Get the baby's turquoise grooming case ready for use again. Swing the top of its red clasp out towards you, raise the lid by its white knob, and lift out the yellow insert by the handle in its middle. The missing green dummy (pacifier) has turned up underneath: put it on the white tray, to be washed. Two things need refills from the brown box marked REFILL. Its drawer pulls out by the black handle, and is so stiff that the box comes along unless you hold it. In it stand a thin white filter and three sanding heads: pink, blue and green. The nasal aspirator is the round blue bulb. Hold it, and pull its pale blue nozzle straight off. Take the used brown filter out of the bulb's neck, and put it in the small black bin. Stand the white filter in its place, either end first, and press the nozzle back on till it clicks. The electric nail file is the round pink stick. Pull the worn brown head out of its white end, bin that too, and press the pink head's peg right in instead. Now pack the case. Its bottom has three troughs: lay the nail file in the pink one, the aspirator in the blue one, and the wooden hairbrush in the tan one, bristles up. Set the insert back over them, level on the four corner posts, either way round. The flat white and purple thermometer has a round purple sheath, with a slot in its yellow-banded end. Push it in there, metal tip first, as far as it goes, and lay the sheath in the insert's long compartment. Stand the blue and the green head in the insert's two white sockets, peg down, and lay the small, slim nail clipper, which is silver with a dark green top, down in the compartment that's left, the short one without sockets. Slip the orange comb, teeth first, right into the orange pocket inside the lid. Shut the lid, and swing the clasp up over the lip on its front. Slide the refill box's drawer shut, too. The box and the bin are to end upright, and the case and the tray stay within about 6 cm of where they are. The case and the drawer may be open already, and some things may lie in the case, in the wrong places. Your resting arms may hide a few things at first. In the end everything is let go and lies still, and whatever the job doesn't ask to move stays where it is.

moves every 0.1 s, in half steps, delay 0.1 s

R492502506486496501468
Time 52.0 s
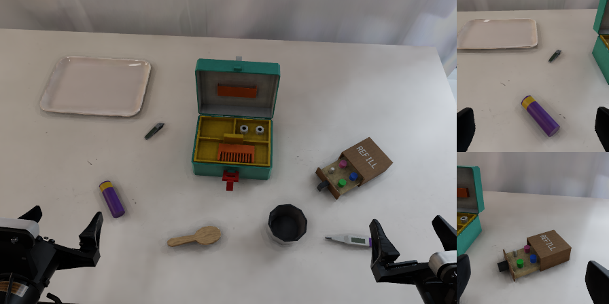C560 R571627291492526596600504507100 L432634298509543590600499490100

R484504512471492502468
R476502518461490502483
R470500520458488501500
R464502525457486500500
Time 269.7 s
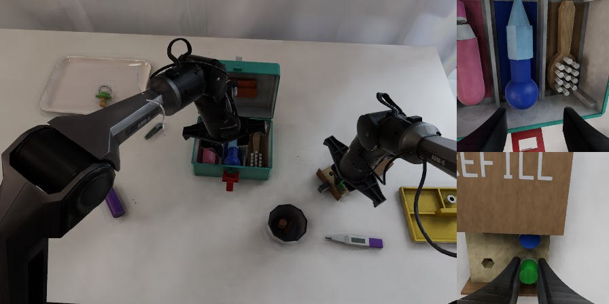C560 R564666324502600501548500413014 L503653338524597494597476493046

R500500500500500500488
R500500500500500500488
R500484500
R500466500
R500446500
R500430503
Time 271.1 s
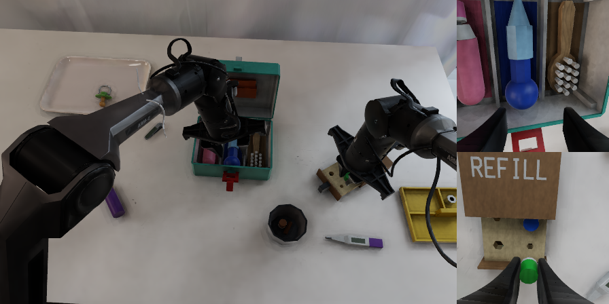C560 R564656324502600502548500412014 L503653338524597494597476493046

hold
hold
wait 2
R534472495
R567444490
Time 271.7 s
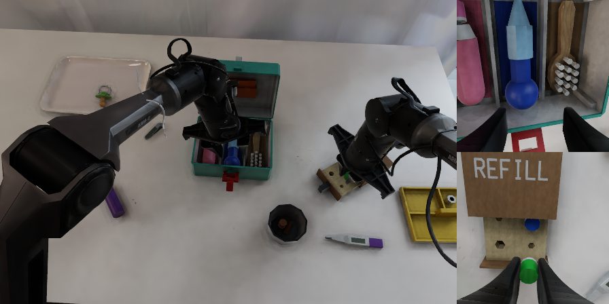C560 R564655324502600502548500413014 L503653338524597494597476493046

R588446487
R590464487498498501490
R585484486
R585492486
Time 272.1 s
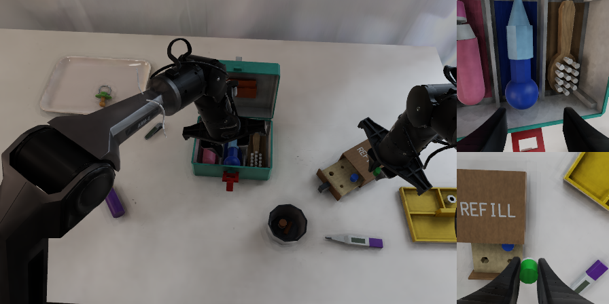C560 R578648323503600502548500412014 L503653338524597494597476493046

R586496488
R586500488
R585502486498498504490
R586502488
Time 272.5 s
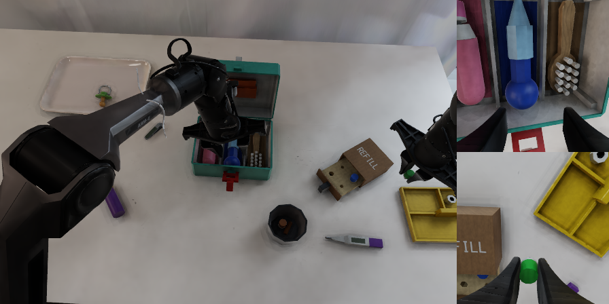C560 R592647321502600501549500413014 L503653338524597494597476493046

R586502488
R584510489
R583516488
R583520488
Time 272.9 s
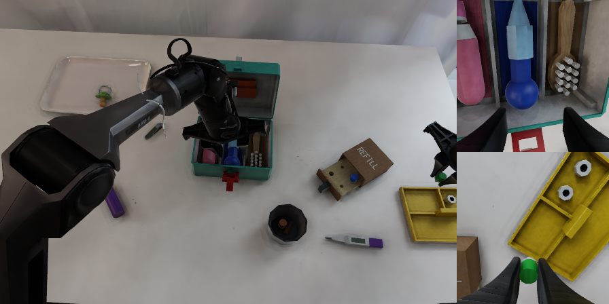C560 R607646319501600501549500413014 L503653338524597494597476493046

R571534492
R556542495
R543544498
R536540501501498502490
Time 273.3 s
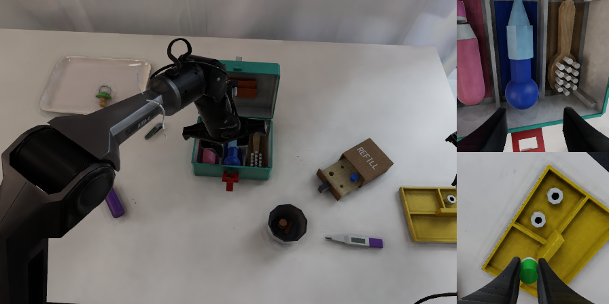C560 R618651316500600499549499413014 L503653338524597494597476493046

R524530502
R514528502
R508528504
R505528504
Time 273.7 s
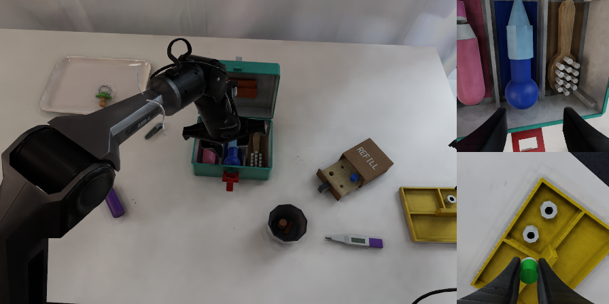C560 R621655316500600499550499414014 L503653338524597494597476493046

R503530500
R502532496
R502532496
R502530496
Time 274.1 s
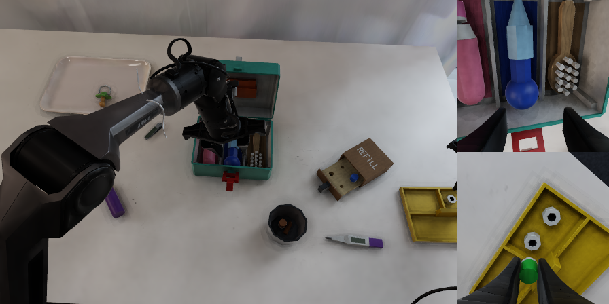C560 R622658317500600500550499414014 L503653338524597494597476493046

R500524497
R500518497
R499516496
R499514496
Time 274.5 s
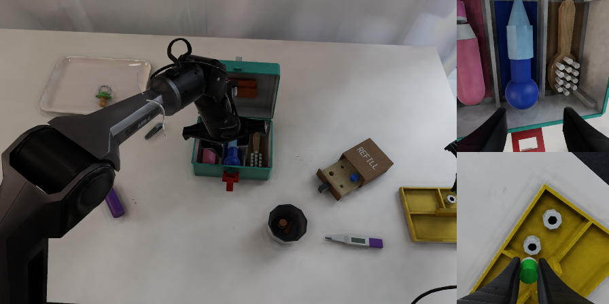C560 R622659317500600500550499414014 L503653338524597494597476493046

R499514496
R499514496
R499510496
R500506497
hold
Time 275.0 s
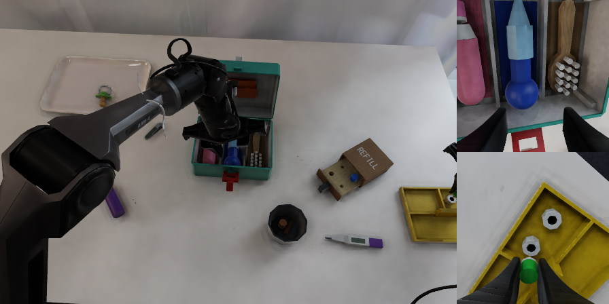C560 R622661316500600499550500413014 L503653338524597494597476493046

hold
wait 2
R500506500498500501490
R503512500497500502490
R504516502494502502490
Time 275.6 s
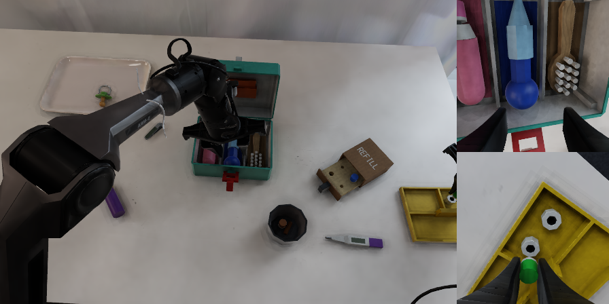C560 R622662316499600499550499413014 L503653338524597494597476493046

R505514504494502502490
R506504505
R504500505
R502500503
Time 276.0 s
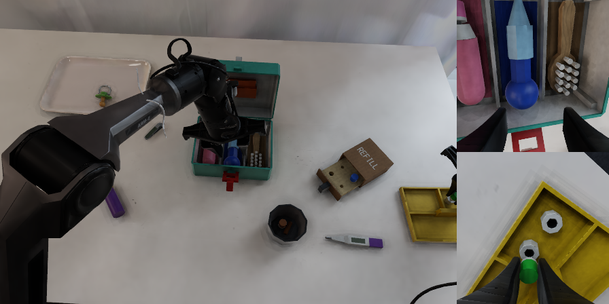C560 R622664316498600497550498413014 L503653338524597494597476493046

hold
R502500503
hold
hold
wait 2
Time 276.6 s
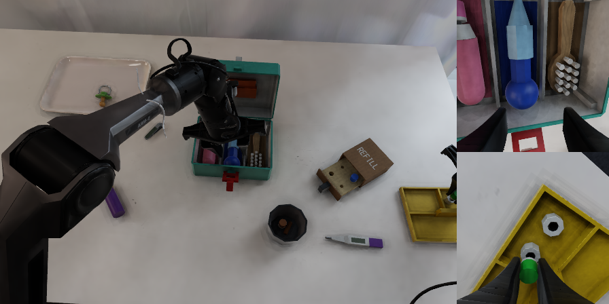C560 R622664317498600497549498413014 L503653338524597494597476493046

hold
R501504502
R501508502
R500512500
R499514498
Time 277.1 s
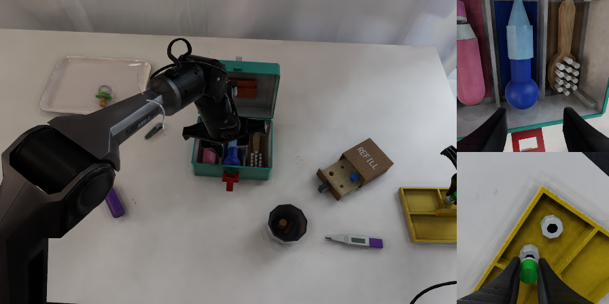C560 R623665316498600496549498413014 L503653338524597494597476493046

R500516497503500500490
R499518496
R499514496
R498508497
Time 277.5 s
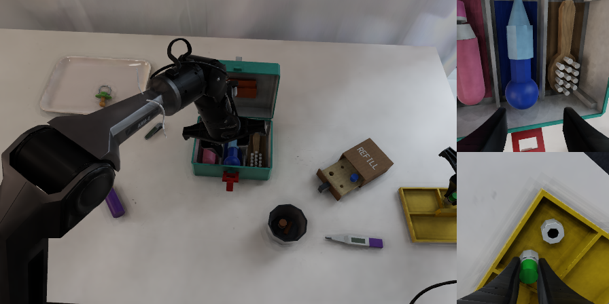C560 R623666317498600497549498413014 L503653338524597494597476493046

R500500500
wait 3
R500500500500500500516
R500502500500500500516
R500500500500500500512
hold
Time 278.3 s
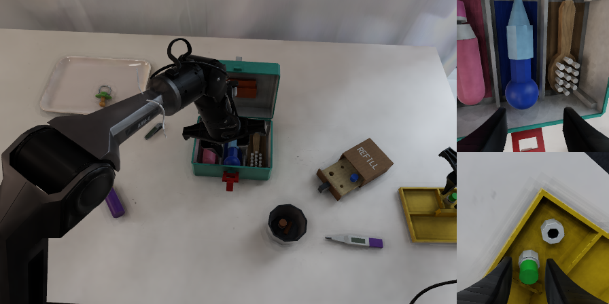C560 R623667317498600496549498413028 L503653338524597494597476493046

hold
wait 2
R496462501
R490426500
R463426508505500494500
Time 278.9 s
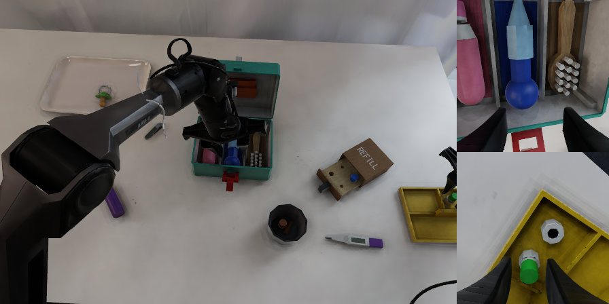C560 R623665317498600497549498413029 L503653338524597494597476493046

R434446512507500490500
R418470514506500488500
R413488510506500488500
R414494512507502490500
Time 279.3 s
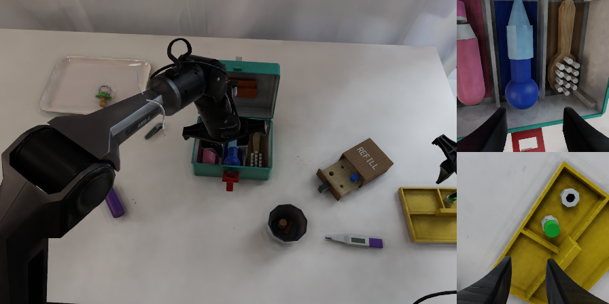C560 R613656319502600500549499413029 L503653338524597494597476493046

R415496514507502490500
R415496514507502490500
R415496514507500490500
R415496514507500490500
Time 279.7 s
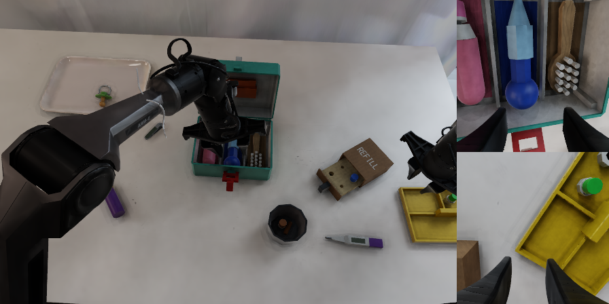C560 R598656321507600503549499413029 L503653338524597494597476493046

R446496508504502492500
R445496506504502492500
R436496508506502491500
R426496508506500491500
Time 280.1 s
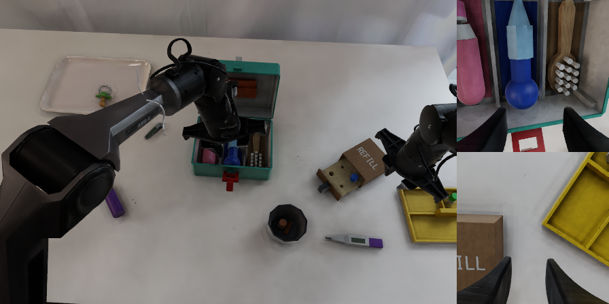C560 R587656323511599506549499413029 L503653338524597494597476493046

R445496506505500494500
R455496506505500494500
R461496504504502492500
R462496506504502492500
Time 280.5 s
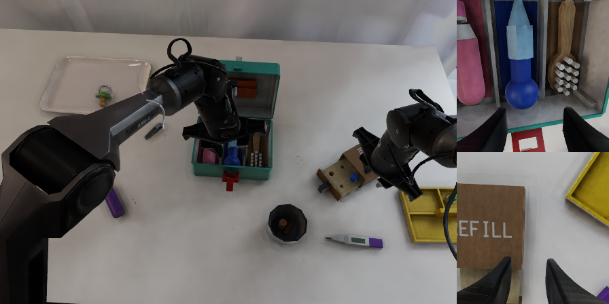C560 R577656324515599508549500413029 L503653338524597494597476493046

R466498508505500494500
R473498508504500495500
R478498507504500495500
R482498506502500493500
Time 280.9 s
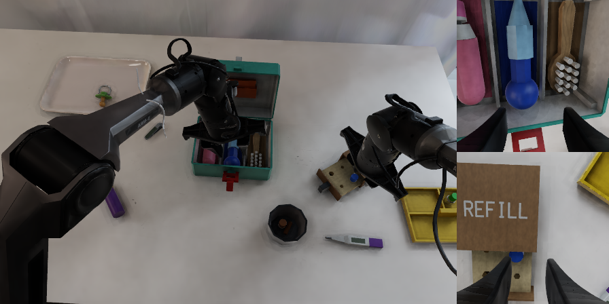C560 R572655325517598510548501412029 L503653338524597494597476493046

R482498506502500493500
R482496506
R482496506
R490498503
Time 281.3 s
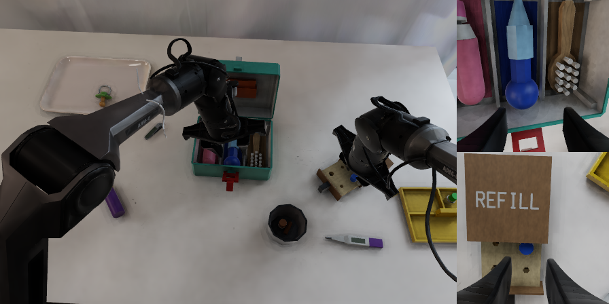C560 R569655326519597512548502412029 L503653338524597494597476493046

R496498501
hold
hold
hold
hold
